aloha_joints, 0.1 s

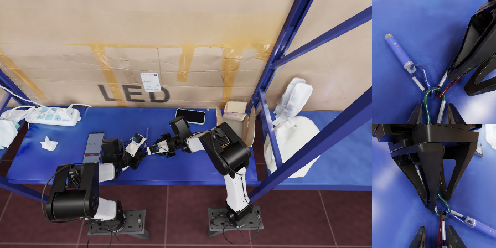R joints 33 116 53 13 -44 -69, 296 103 22, 1 84 -54, 87 26 42, 27. L joints 3 85 17 19 33 31, 289 154 14, 58 -51 -64, -66 -76 1, 31. Camera -110 -15 897, 52 -3 -85, -3 -100 2
[0.052, 1.478, 0.291, 0.328, 0.573, 0.539, 0.32, 0.576, 2.018, 0.934, 0.219, -0.766, -1.210, 0.28]

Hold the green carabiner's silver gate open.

[0.055, 1.480, 0.282, 0.347, 0.553, 0.524, 0.19, 0.579, 2.020, 0.940, 0.243, -0.741, -1.202, 0.27]
